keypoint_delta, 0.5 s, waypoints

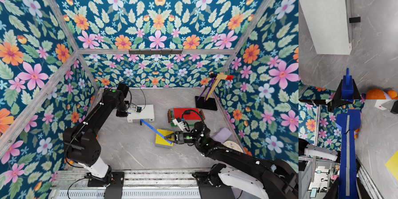R 99 618 224, -98 17 7, 19 94 29, 25. L -157 627 392, 5 98 20, -4 20 -98, 12. Camera 804, 0 77 63, 100 0 0

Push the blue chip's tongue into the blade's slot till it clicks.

R500500500505524508495477493 L549474463516492536535492504
